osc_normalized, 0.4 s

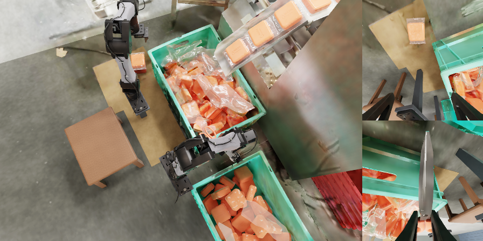R 242 -202 376, -11 29 -95, -96 -29 3, 22. L 144 472 412, -4 -7 -100, 91 -41 -1, 91. Camera -36 -352 1662, 13 25 -96, 88 -48 0

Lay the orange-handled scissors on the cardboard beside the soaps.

[0.007, 0.005, 0.039, -0.002, -0.004, -0.086, 1.00, 0.089, -0.262, 0.105, -0.016, 0.006, 0.006, -1.00]
